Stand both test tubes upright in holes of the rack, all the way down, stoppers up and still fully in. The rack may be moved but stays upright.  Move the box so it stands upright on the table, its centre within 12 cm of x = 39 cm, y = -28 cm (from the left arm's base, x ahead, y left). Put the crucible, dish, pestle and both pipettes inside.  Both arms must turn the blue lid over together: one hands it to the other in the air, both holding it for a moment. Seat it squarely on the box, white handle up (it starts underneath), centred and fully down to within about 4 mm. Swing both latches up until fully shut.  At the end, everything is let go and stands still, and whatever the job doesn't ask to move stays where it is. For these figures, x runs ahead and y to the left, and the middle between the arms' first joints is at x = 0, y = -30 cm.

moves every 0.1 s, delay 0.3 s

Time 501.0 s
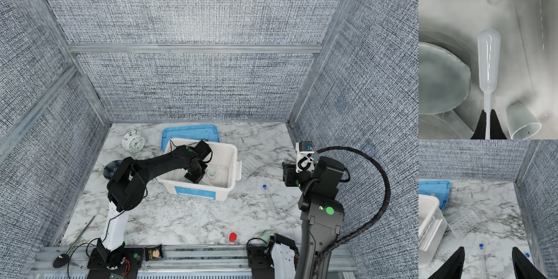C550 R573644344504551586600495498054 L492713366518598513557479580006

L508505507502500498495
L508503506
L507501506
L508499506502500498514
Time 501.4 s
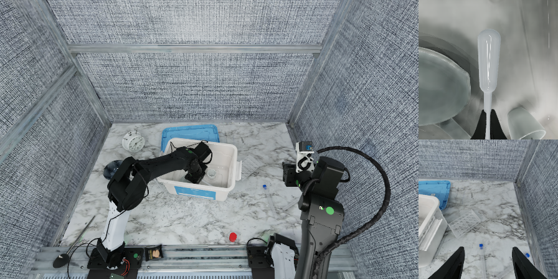C550 R573644344504551586600495498054 L492715367519597514557478579006

L508498506502500498514
L507498506502500498512
L507498506502500498500
L508498506502500498500
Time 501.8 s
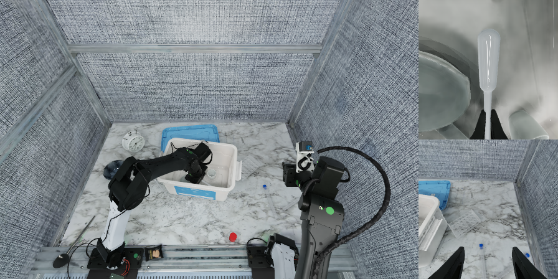C550 R573644344504551586600495498054 L492716367518597513557478579012

L507498506502500498500
L508498506502500498500
L507498506502500498500
L508498506502500498500
L507498506502500498500
L507498506502500498500
L508498506502500498500
L507498506502500498500
L507498506502500498500
L508498506502500498500
L507498506502500498500
L507498506502500498500
L508498506502500498500
L507498506502500498500
L508481506502500498500
L507464506502500498500
L506442506503500498500
L506425506504500497500
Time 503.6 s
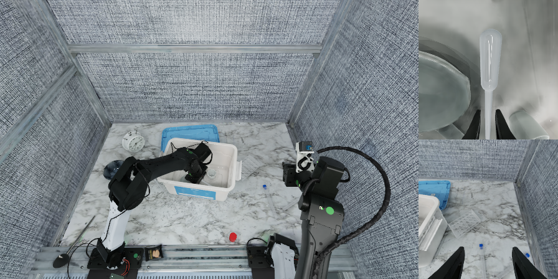C550 R573644344504551586600495498054 L492716367518597513557478579018

L495416500507500499500
L485410494509499501500
L485430493508499501510
L478434490511500502510
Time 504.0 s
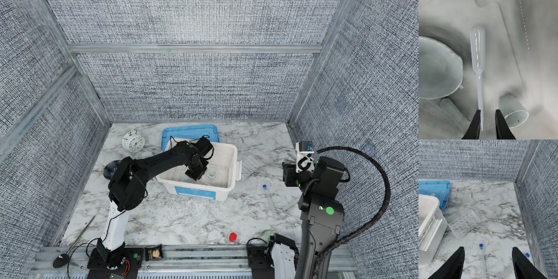C550 R573644344504551586600495498054 L493705368517598513557479580018

L470438487514500504506
L461433484517499506500
L457426483520500507500
L455426485521500508500
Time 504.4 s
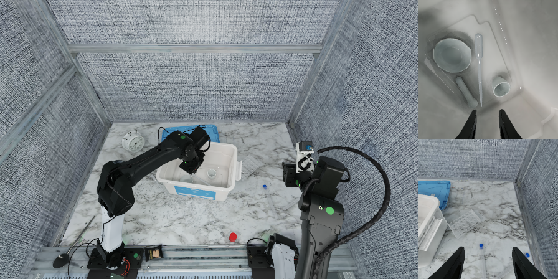C550 R573644344504551586600495498054 L487687365515597520557475579027

L453431485520500509500
L448438486518500510500
L444442486517501511500
L444457492512503509500
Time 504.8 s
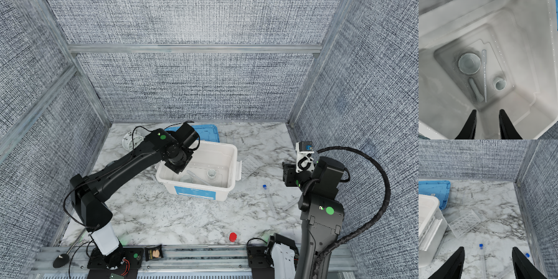C550 R573644344504551586600495498054 L475667359509593536558466574027

L445471497508504507500
L446483502504505506500
L466488503503505504500
L476499506500508501500
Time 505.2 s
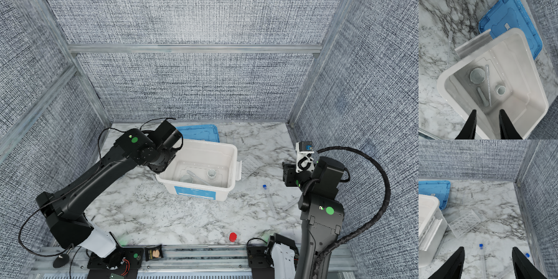C550 R573644344504551586600495498054 L462654354503588547561461569027

L480510510496510498500
L477519514493510496500
L487508514497510495500
L495509515497512493500
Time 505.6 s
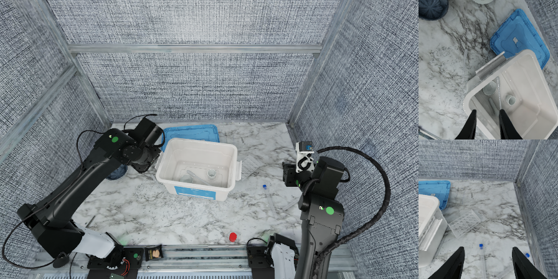C550 R573644344504551586600495498054 L446654355497589545565468569027

L497515517496512493500
L492525520493511493500
L496520519495509494500
L498521521495510493500
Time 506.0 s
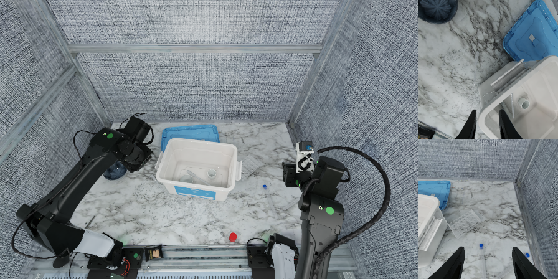C550 R573644344504551586600495498054 L438662357500594535568475569027

L498521522495510493500
L493528524493509493500
L496522520495508494500
L496522519495509494500
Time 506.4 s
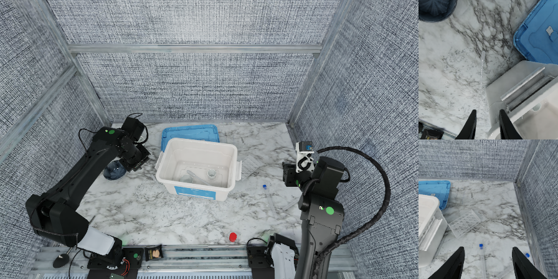C550 R573644344504551586600495498054 L433672360505597523571480568027

L495522520494509494500
L491528523492509494500
L494521521495507495500
L497519521496507494500
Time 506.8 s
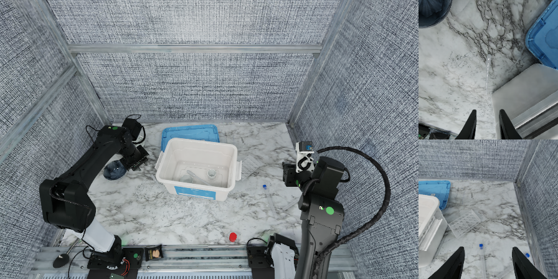C550 R573644344504551586600495498054 L429682364509599511574486566027

L499519522497507494500
L497525524496507494500
L503528519497505495500
L508522514500504495500
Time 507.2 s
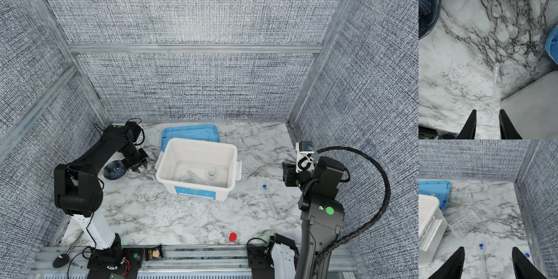C550 R573644344504551586600495498054 L426694367512599498577492563027

L513514513503503496500
L513513510503502496500
L512513509502502497500
L512511507502501497500
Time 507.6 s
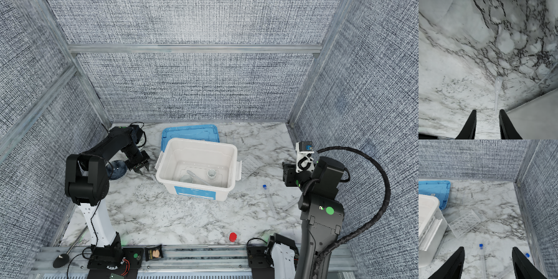C550 R573644344504551586600495498054 L426703370514599490579495561027

L511508507502501498500
L511507507502500498500
L511506507502500498500
L510507506502499498500
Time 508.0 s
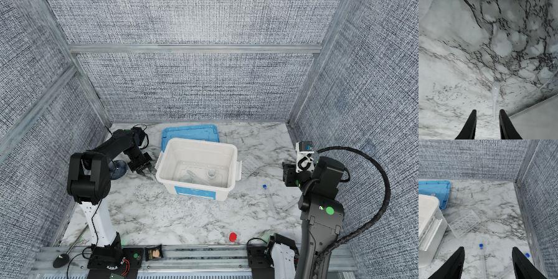C550 R573644344504551586600495498054 L428708370515598490580494560027

L510507506
L508505506
L507502507
L506500507
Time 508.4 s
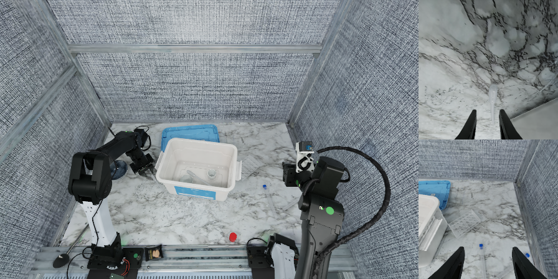C550 R573644344504551586600495498054 L429710370515598491580493559027

L505499507
L505499506
L505499506
L505499506
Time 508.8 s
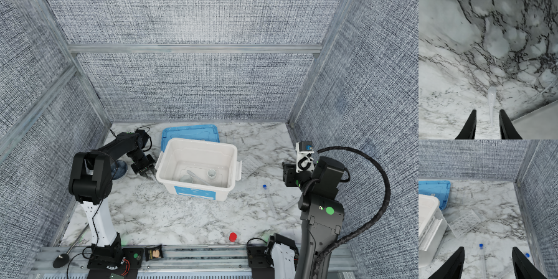C550 R573644344504551586600495498054 L430711370515599492580493560027

L505499506
L505499506
L504497506
L503496506
L502496505
L502496505
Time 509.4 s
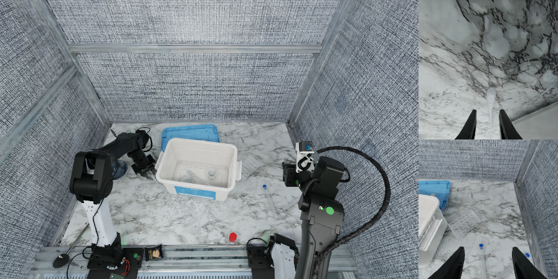C550 R573644344504551586600495498054 L431712370516598491580493560028

L502496505
L502496505
L501496505
L501496505
L501496505
L502501505
L503506504
L503507504
L502510501
L501511499499500499500
L501512497
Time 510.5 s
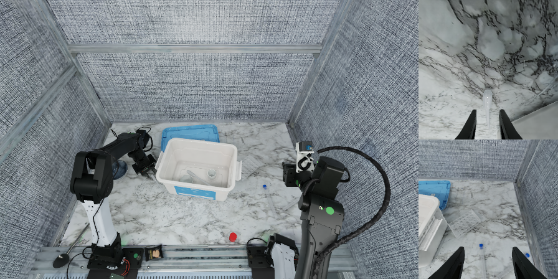C550 R573644344504551586600495498054 L431712371516598492580492560028

L500512497
L500511497
L500510498
L500508498
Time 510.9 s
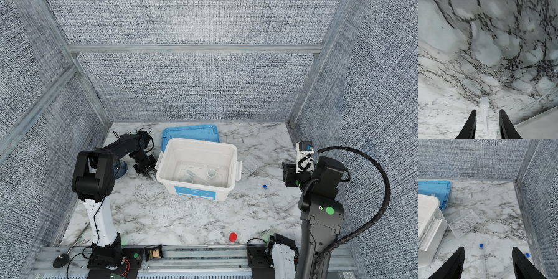C550 R573644344504551586600495498054 L432715372517598493580491560028

L499506497
L499504496
L499503496
L499503496
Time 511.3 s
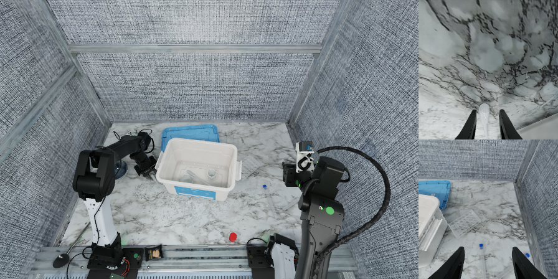C550 R573644344504551586600495498054 L432717372517598493580490560028

L499503496
L499503496
L499502497
hold
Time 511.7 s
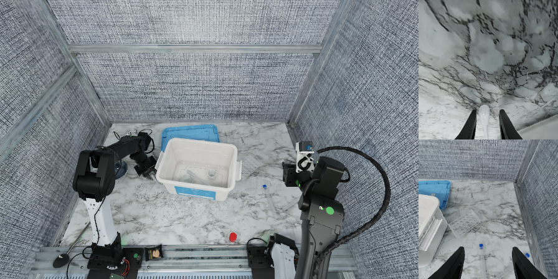C550 R573644344504551586600495498054 L432717372517598493580490560028

hold
L500500500500500500472
L500500500500500500472
L500500500500500500488
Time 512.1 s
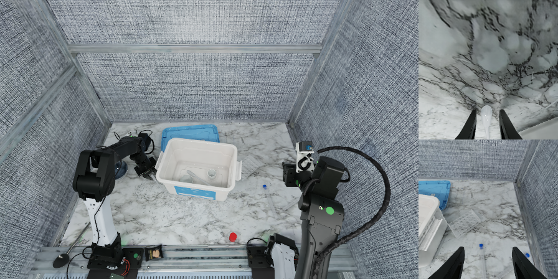C550 R573644344504551586600495498054 L432718371517598492580491560028

L500500500500500500491
L499500500500500500491
L499500500500500500491
hold
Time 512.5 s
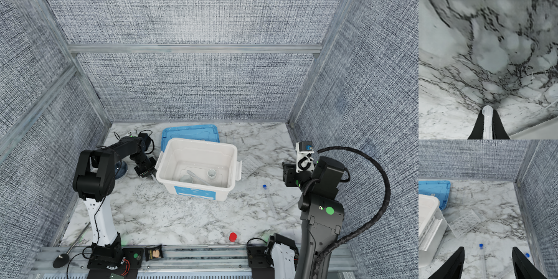C550 R573644344504551586600495498054 L432718371517598492580491560010

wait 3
L494487500
L487474502
L481456502
L477439504504499500491
L484427496507498499491
L493418486510497498491
L502414481513496496491
L506415479514494495491
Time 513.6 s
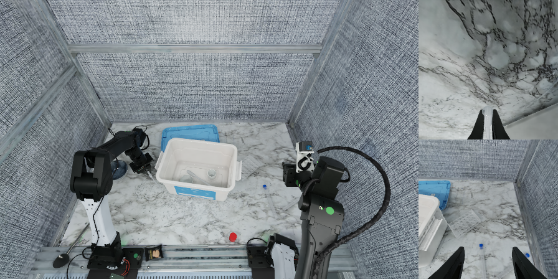C550 R573644344504551586600495498054 L427709373518598492579491561010

L508418479515493495491
L510420479514492495491
L512421480515491495491
L515421479515492495491
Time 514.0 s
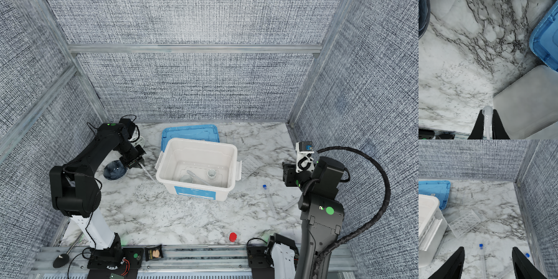C550 R573644344504551586600495498054 L427686368521598505576481562010

L522425478514491494491
L528428478514490494491
L536450483510491495491
L539471488506491496491
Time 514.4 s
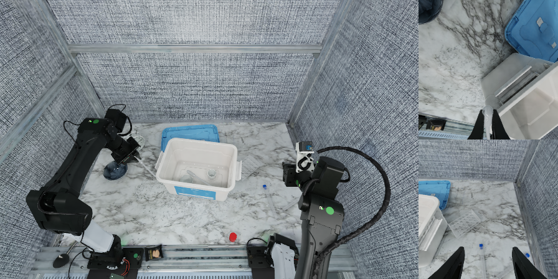C550 R573644344504551586600495498054 L431664363524595520570469564010

L537487494503491497491
L534500503502492498491
L532509510502493498491
L533517515501494499491
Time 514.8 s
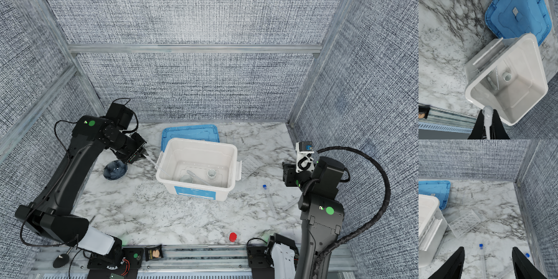C550 R573644344504551586600495498054 L444651356529592527566461564010

L523514515501494499491
L523515516501495499491
L524516516502496499491
L529522516500498499491
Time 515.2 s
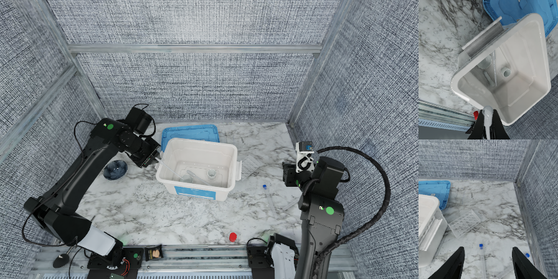C550 R573644344504551586600495498054 L455656355528593524564463567010

L524517514
L524518515501498499491
L526518514501498498491
L531523513500499498491
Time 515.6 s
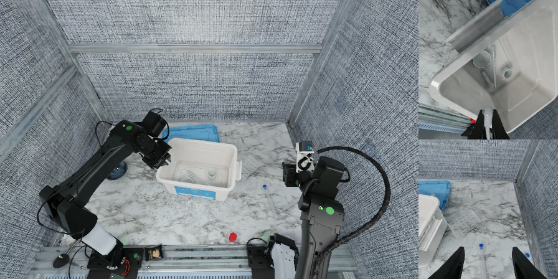C550 R573644344504551586600495498054 L463663357527594520564467570010

L524518512
L524519513500499498491
L527518513500499498491
L533524513499500498491
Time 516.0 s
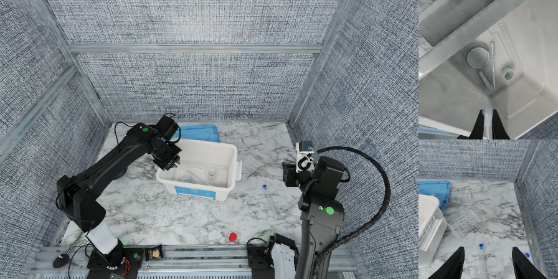C550 R573644344504551586600495498054 L470672360527595516564471571010

L527516511
L528513513500499497491
L530510515501499496491
L536516516500500496491
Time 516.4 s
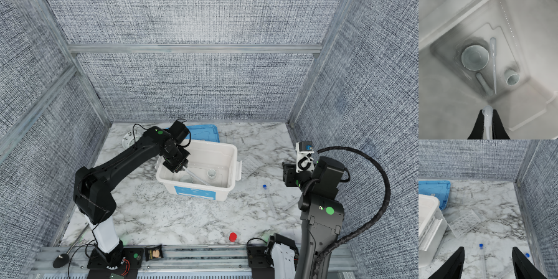C550 R573644344504551586600495498054 L477682361524596510565476572010

L529513512500500497491
L527516510499500497491
L526516511500499496491
L528519512500500496491
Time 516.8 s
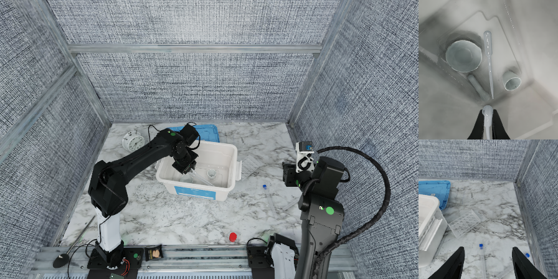C550 R573644344504551586600495498054 L484690363524597506565479573010

L523525510501500496491
L517524508502500496491
L512520507503499496491
L509515506503499497491
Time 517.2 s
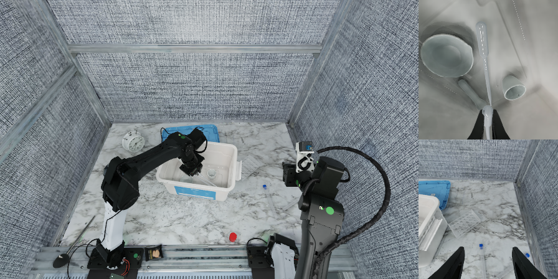C550 R573644344504551586600495498054 L490699365524597502565483574010

L508515506503499497491
L507513505502500498491
L506512504
L506510504
